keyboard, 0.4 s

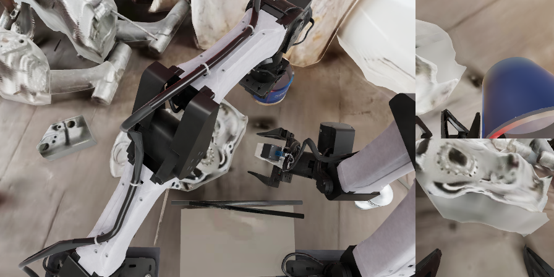R 126 622 210, -79 49 38, 26 -29 92, 92. L 130 548 347, 11 99 9, 63 -14 77, 10. Camera 684, 0 93 37, 100 0 0

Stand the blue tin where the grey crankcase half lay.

L> d6 f10 s5 x10
